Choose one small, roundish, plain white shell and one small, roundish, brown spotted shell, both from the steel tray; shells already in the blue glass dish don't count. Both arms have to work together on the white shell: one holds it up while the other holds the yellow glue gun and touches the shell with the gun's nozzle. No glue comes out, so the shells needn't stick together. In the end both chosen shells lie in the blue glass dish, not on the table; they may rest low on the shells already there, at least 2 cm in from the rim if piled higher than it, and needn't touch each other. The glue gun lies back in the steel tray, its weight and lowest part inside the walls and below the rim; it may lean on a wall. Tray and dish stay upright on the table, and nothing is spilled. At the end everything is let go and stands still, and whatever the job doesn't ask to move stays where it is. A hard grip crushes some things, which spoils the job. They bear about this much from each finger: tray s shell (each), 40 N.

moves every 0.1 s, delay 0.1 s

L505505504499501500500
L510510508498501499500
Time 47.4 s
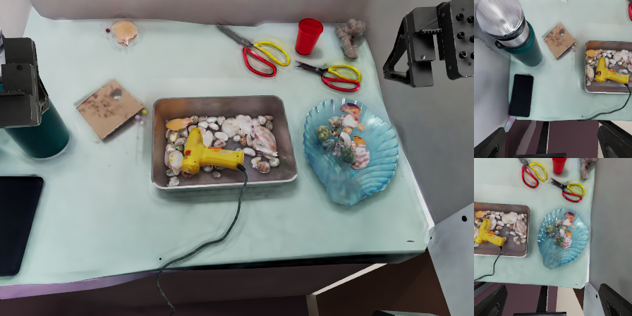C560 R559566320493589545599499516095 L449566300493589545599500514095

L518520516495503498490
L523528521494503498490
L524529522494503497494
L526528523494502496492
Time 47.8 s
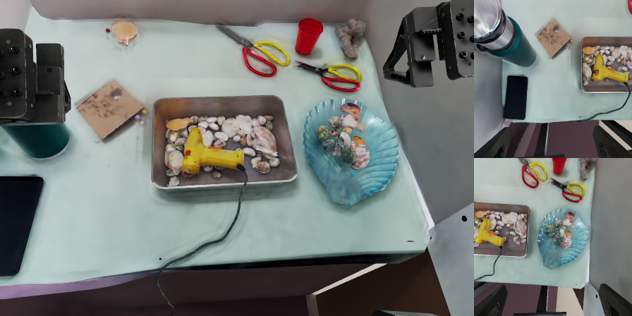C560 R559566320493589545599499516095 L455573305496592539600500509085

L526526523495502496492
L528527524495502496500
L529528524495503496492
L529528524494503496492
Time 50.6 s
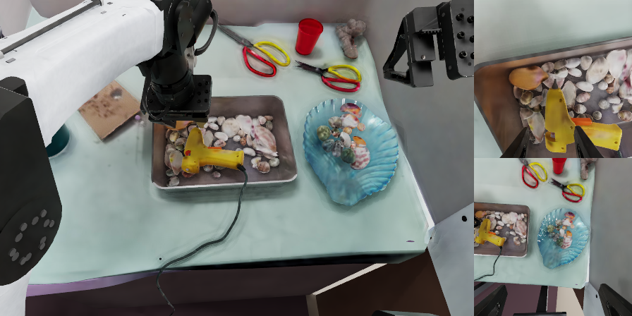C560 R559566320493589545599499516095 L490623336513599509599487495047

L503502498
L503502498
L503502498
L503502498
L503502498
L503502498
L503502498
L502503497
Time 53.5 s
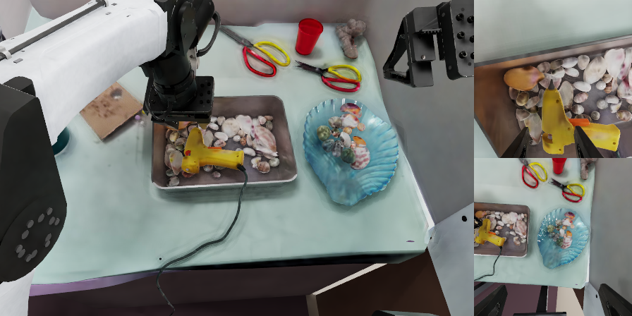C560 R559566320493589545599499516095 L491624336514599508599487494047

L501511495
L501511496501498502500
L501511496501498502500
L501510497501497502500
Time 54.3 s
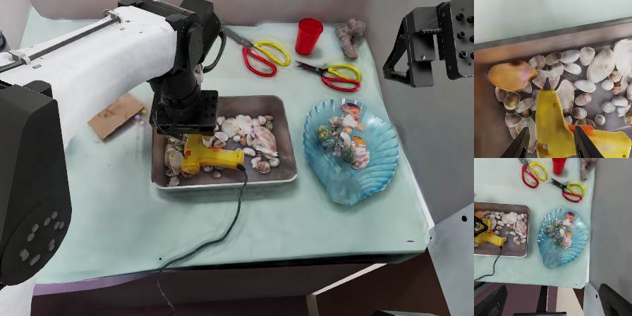C560 R559566320493589545599499516094 L493629333513599506599487495047

L498509501502498502500
L498510501501498502500
L498512501501498502500
L498512500501498502500
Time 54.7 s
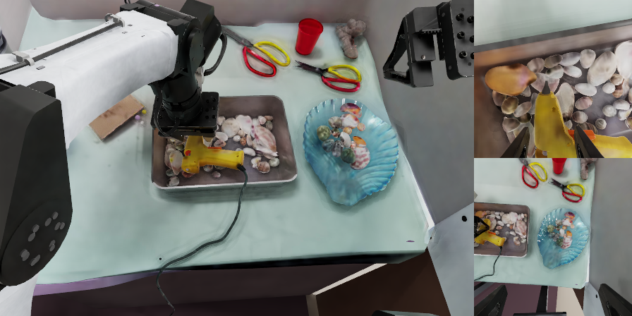C560 R559566320493589545599499516094 L493631334514599507599487494047

L498514500500498502500
L498514500500498502500
L498513500500498502500
L498511500501498502500
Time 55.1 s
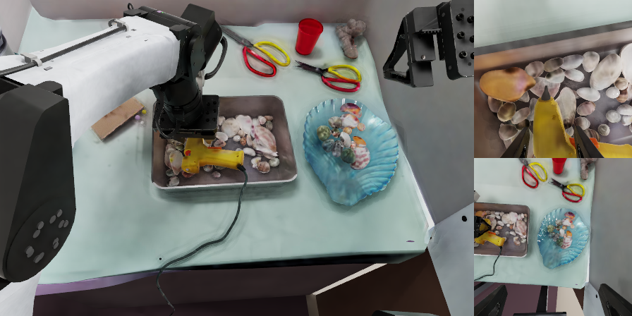C560 R559566320493589545599499516094 L493633334513599507599487495047

L497509499501498502500
L497507499500498502500
L497506499500498502500
L497505499500498502500
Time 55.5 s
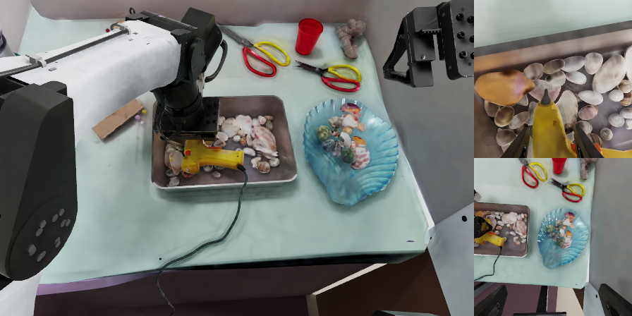C560 R559566320493589545599499516094 L493634334513599507599487495047

L497505499500498502492
L497505499500498502492
L497505499501498502484
L497505499501498502484
L498505499500498502484
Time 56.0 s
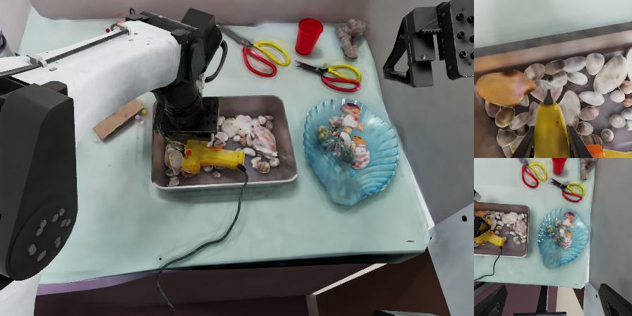C560 R559566320493589545599499516094 L493634334513599508599487495031

L498504498500498502484
L498504499500498502492
L498504499500498502492
L498504499500498502492
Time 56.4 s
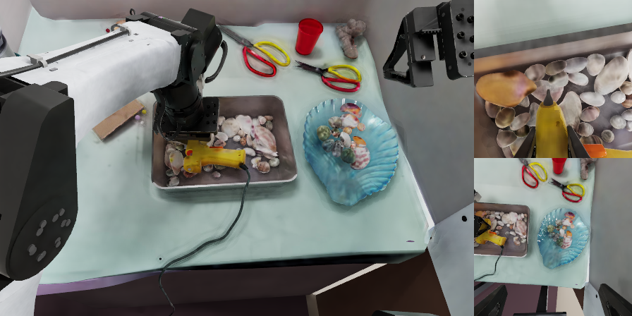C560 R559566320493589545599499516094 L493634334513599508599487495031

L498504499
L498504498
L498504498
L498504499
L498504499
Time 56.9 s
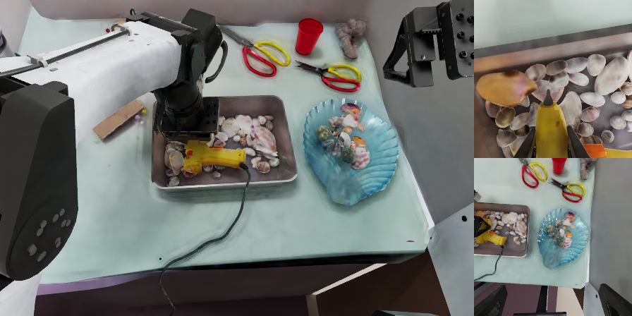C560 R559566320493589545599499516094 L493634334513599508599488496031

L498504499
L498504498
L498504499
L498503499
L498504498
L498504499
L498504499
L498504498
L498504499
L498504498
L498504499
L498504498
L498504499
L498503499
L498503499
L498503499
L498504499
L498504498
L498498499
L498493499
L498479498
L498465499
L497452497505503499490
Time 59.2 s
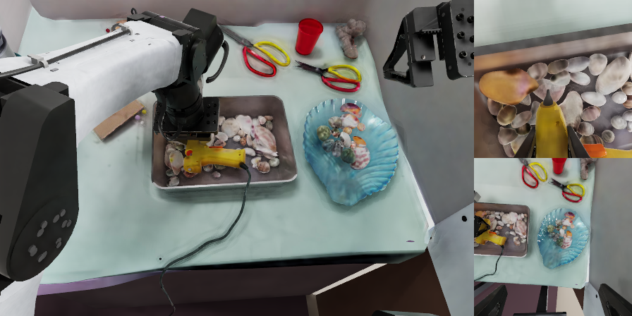C560 R559566320493589545599499516094 L492633334510599507599490497031

L496444494510507497490
L496447491510508496490
R496504502499502500500 L494441488515511495490
R491509503499505501500 L492441487518513494490
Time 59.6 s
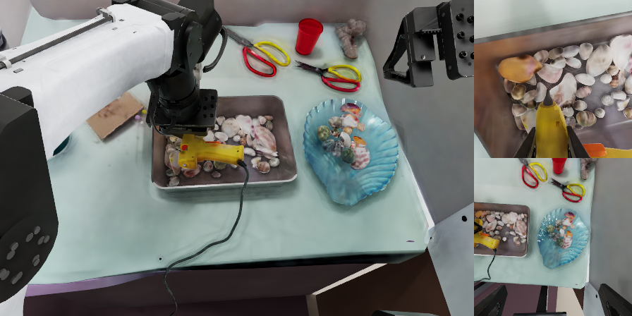C560 R559566320493589545599499516094 L491623331512599512599489491030

R491509503498505501500 L493452488516512495490
R484517506497510502488 L494458492519513494490
R479521509497515502488 L496466495521514493490
R479523509496515502493 L496473495519512494490
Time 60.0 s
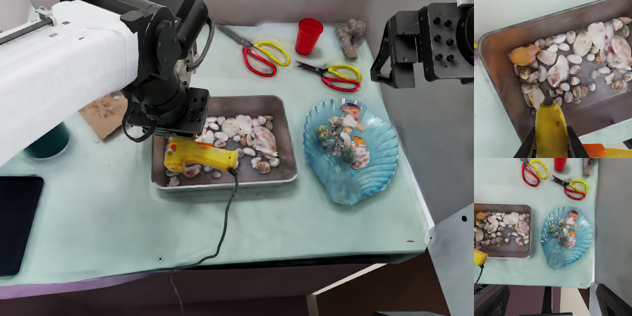C560 R554570320494590543599501511083 L488615323515597521597489479030

R479524512496519502490 L496472498520513493490
R479525514497522502490 L497471502523513492490
R479525513497521502495 L497474501521513492490
R478528513496522502490 L497474499522513491490
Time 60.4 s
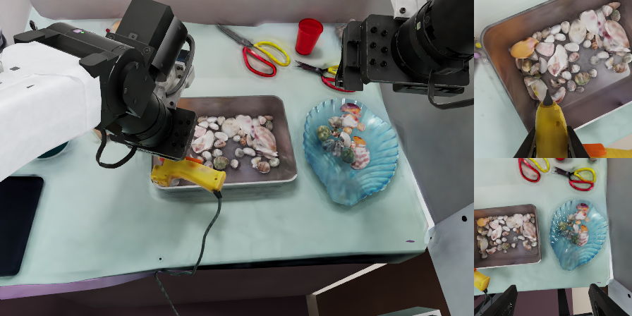C560 R545578323498592538600503497074 L485614318519593530594491467030

R478528514496523502490 L499474500524515490490
R479526512497521501495 L499476499523514491490
R478528512496521501490 L499475499524514491490
R477529512496523501491 L500474501525515491490
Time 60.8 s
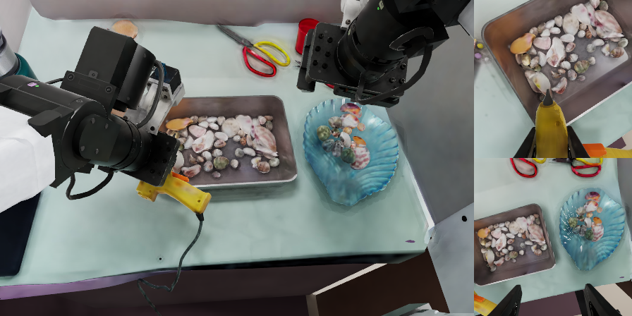C560 R537586326503594533598504480061 L482615313527588539590492456030

R479526511496521501495 L500475501523514491490
R477527511496521501490 L501474501523514491490
R476525512497522502490 L503473502523514491490
R477520512499520501495 L503474502522513492490
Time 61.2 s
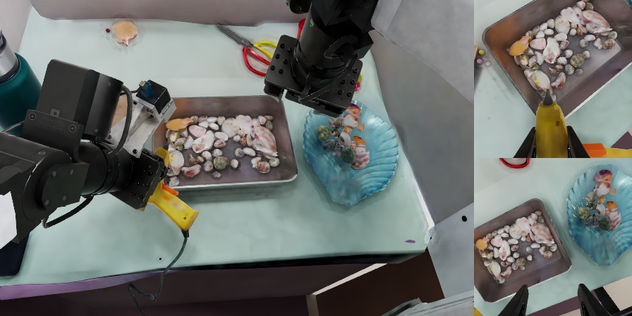C560 R528596329507596525592503462047 L479616309534582546584495447030

R476522513498521501490 L504474504520512492490
R475523512498522501490 L505473506518510493490
R479520511498519501495 L505474507516508493490
R479524509497519501492 L506474508514507494490
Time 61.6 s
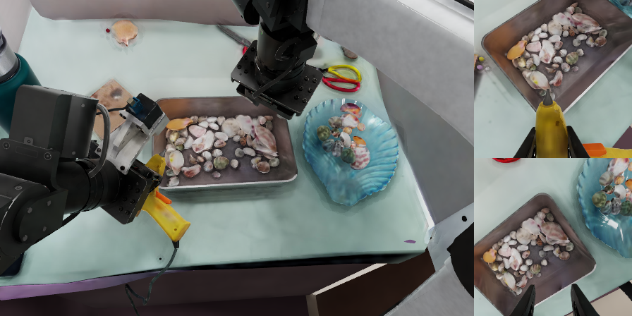C560 R520605332509597520584504446038 L478615307540577550580497441030

R478526508496520501492 L506474508512505495490
R479523508497518501495 L506475509511504495490
R478529506496517501493 L505476508511504495490
R479530504495517501493 L505476508511504495490
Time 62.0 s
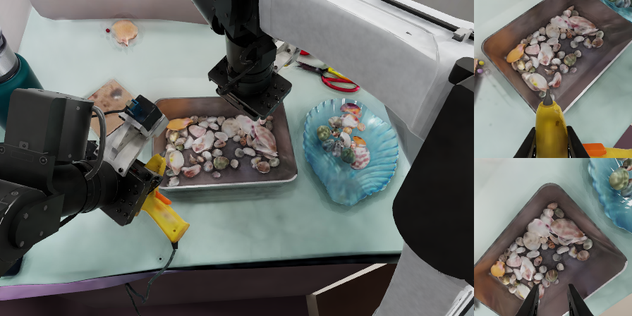C560 R513613335511598516574503433027 L478615307541576551580498439030

R479530504495517502500 L505476508510504495490
R483524502496513501500 L505476508510503495490
R486521500496511501495 L505476508510503495490
R488517500496510501495 L505476508510503495490
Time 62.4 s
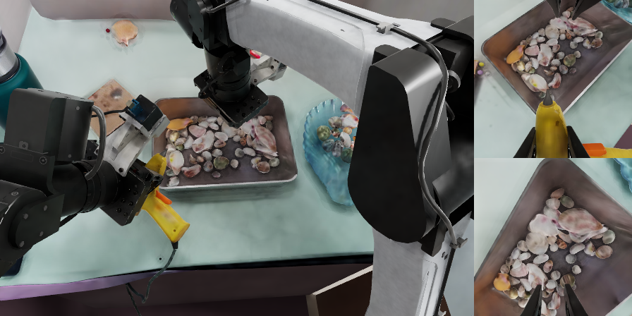C560 R508621337511599511564502423022 L479615307541576551579498439030

R488516501497509501500 L505476508510503495490
R490517499496508500500 L505476508510503495490
R492515497496507499500 L505476508510503495490
R493512497496505499500 L504479507509503496490
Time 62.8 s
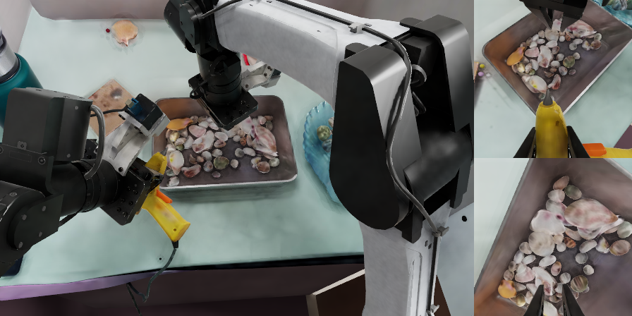C560 R505625339510599509558502419020 L479613308543573553579498438030

R494511497496505499500 L503486506506502497490
R494511497496504499500 L502494503503501498490
R495512496496504499500 L501497502
R495512495496504499500 L500498502
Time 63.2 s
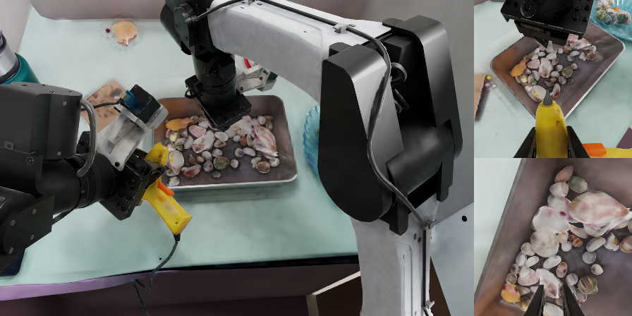C560 R504628339509599508554502416020 L480610309545570555578500437030

R497509495497503498500 L500498501
R498506495497502498500
R498505495497501498500
R499504495497500498500
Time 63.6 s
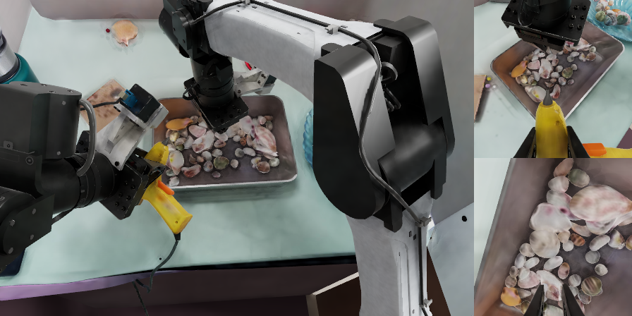C560 R503629340509599508552502415020 L480610309546570556578499437030

R499505494497500498500
R500505494497500498500
R500505494497500498500
R500505494497500497500
R500505493496500497500
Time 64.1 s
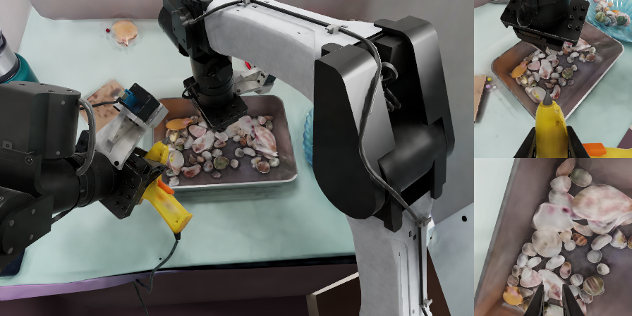C560 R503629340509599508552502415020 L480609309546569556578500437030

R500505493496500497500
R501505493496500497500
R501506493496500497500
R501506492496500497500
R501506492496500497500
R501506492496500497500
R501506492496500497500
R501506492496500497500
R502505493496500497500
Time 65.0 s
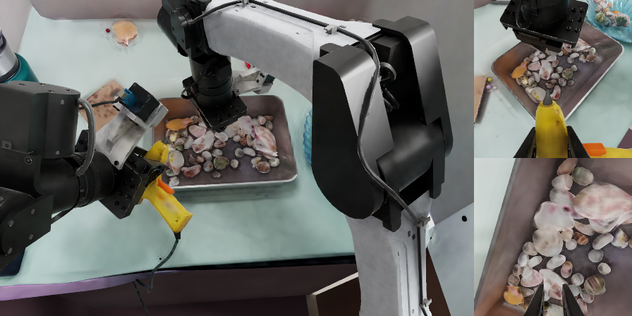C560 R502629339509599507553502415020 L480609309546569556578500437030

R502503495497500498500
R502500497
R502499499
R502498499
